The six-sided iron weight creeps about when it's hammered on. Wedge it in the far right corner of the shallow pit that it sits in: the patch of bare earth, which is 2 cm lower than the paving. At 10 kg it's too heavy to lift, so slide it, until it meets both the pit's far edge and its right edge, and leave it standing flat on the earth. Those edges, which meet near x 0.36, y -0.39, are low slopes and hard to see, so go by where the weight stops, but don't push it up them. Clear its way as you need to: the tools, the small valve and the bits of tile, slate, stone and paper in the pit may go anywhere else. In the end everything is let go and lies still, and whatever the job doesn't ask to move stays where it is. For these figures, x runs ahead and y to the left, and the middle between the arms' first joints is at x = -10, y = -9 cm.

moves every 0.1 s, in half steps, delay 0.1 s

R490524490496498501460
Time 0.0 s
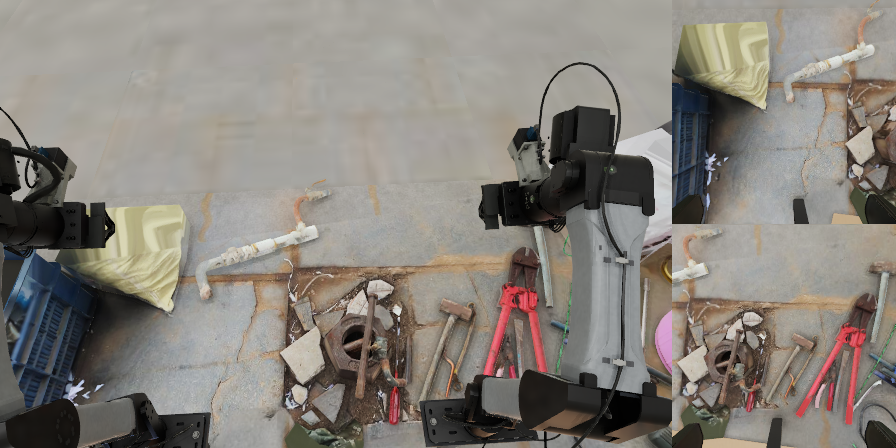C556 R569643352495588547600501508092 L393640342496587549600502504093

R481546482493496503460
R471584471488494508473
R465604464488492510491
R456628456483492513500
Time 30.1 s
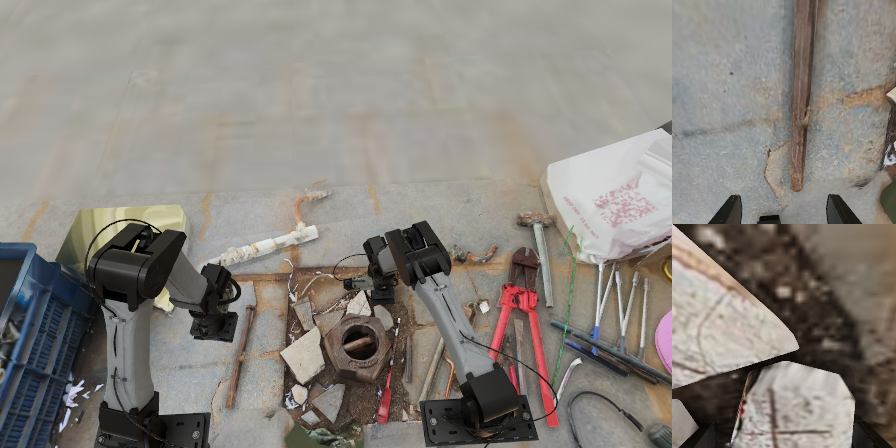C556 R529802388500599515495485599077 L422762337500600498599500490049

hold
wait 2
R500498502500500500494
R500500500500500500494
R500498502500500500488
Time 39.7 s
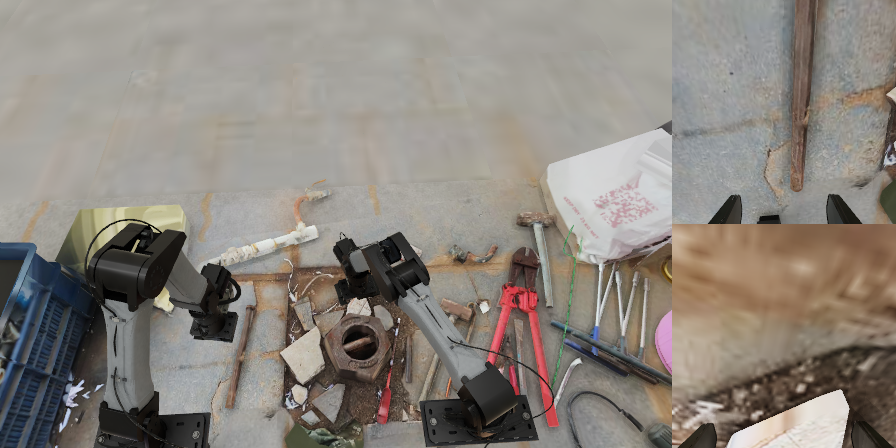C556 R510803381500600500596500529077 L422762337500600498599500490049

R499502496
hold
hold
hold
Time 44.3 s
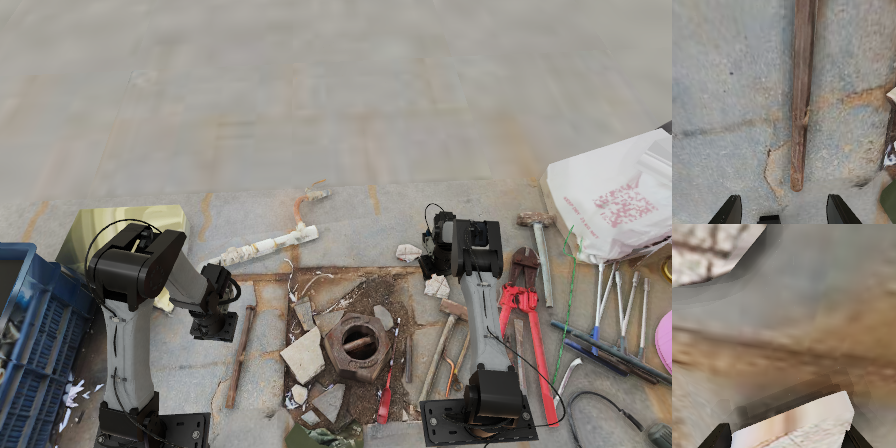C556 R572797397500600498597501524061 L422762337500600498599500490049

hold
hold
hold
R502500500500502500518
R502498500500502500518
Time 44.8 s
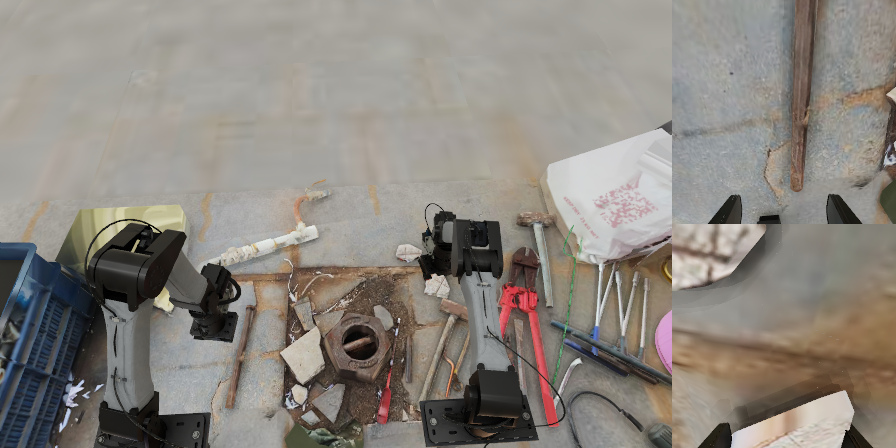C556 R572797398500600498597500524067 L422762337500600498599500490049

R500500498500500500511
hold
hold
R501500496
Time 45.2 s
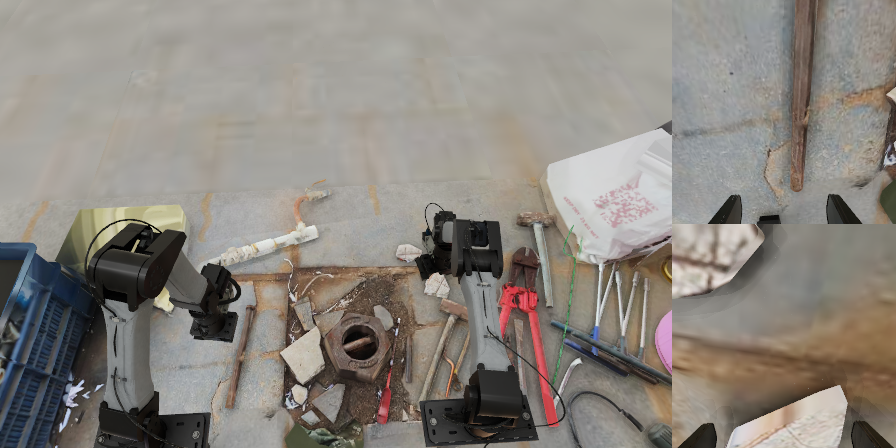C556 R572797398500600499597500524077 L422762337500600498599500490049

R502484502
R502468511502500500500
R496448511
R490430510502498498500
R477404509502496498500
R469384512504496499500
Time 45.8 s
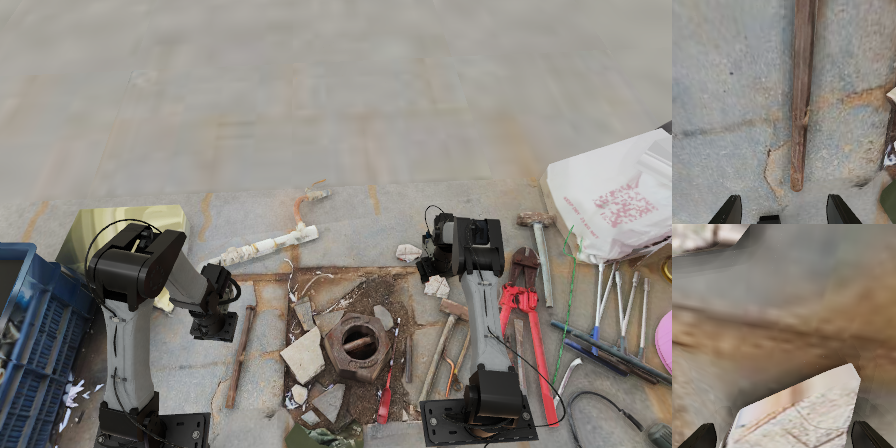C556 R572794394500600495597501524077 L422762337500600498599500490049

R436398494504500499500
R409422474502506498500
R382456448497512497500
R366478428494518499500
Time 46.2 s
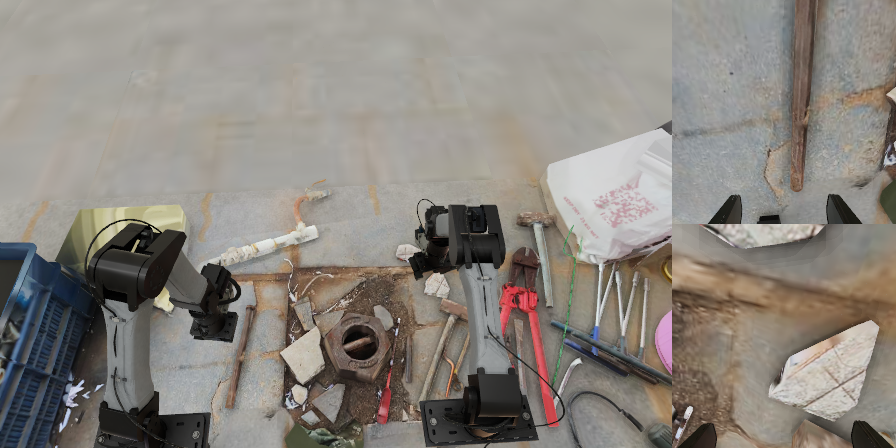C556 R560783389500600494596501526077 L422762337500600498599500490049

R366502408489522496500
R369514394485526495500
R381510427493528496500
R388504459500528500500
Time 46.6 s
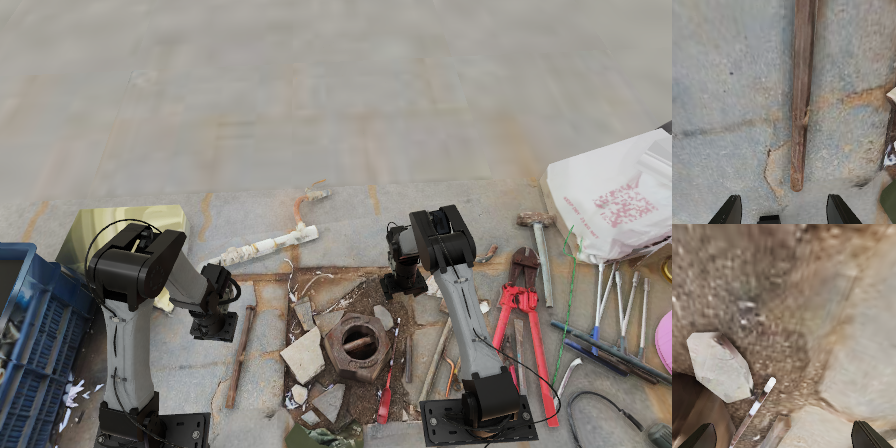C556 R538787371504599485598499522077 L422762337500600498599500490049

R424506484504524501500
R458514487502518502500
R483514492500514502500
R496512491498510502500
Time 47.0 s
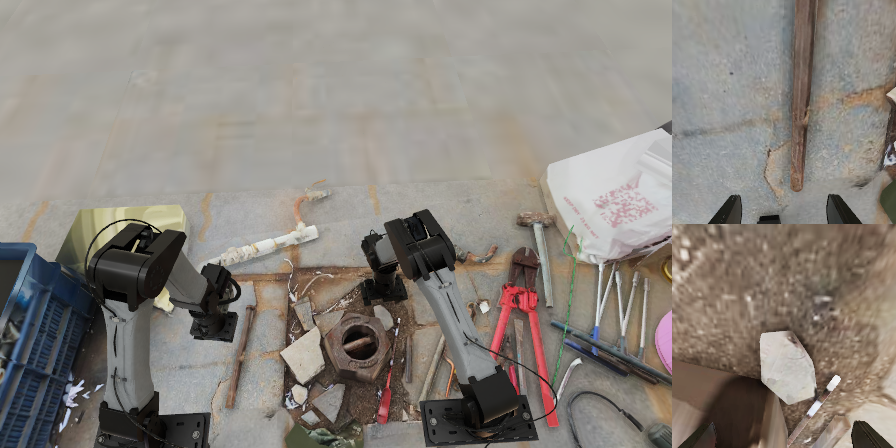C556 R529788370503599488599499515077 L422762337500600498599500490049

R498510491496506501500
R495508493
R495506495
R495506495
